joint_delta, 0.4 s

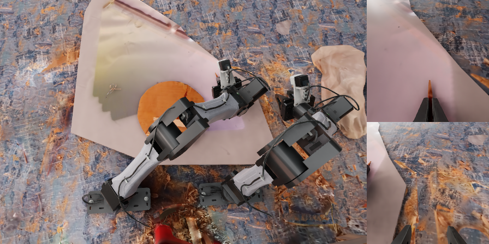R joints -57 99 50 -17 -53 -58, 303 -390 71, 81 23 -54, 24 -97 -4, 42. L joints -56 139 100 -24 -52 -58, 403 -186 17, 81 20 -54, 24 -97 0, 5. Camera -46 -31 913, 31 -1 -95, -7 -100 -1

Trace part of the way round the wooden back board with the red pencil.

R499500502517491494501 L503504489536478512495
